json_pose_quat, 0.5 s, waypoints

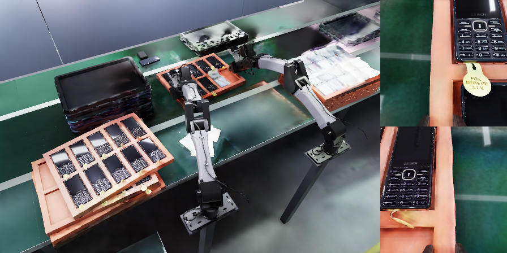R 701 -255 37, 76 7 -65, 6 -100 -4, 20. L 661 133 33, 71 3 -70, 5 -100 0, 20. Camera -359 584 1004, 59 -31 -75, -47 -88 0
{"right": {"position": [0.701, -0.255, 0.037], "rotation": [0.030, -0.908, -0.019, -0.417], "gripper": 0.020}, "left": {"position": [0.661, 0.133, 0.033], "rotation": [0.008, -0.922, -0.023, -0.386], "gripper": 0.020}}

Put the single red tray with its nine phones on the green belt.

{"right": {"position": [0.700, -0.261, 0.030], "rotation": [0.007, -0.911, -0.020, -0.413], "gripper": 0.000}, "left": {"position": [0.664, 0.130, 0.029], "rotation": [-0.016, -0.923, -0.020, -0.385], "gripper": 0.000}}
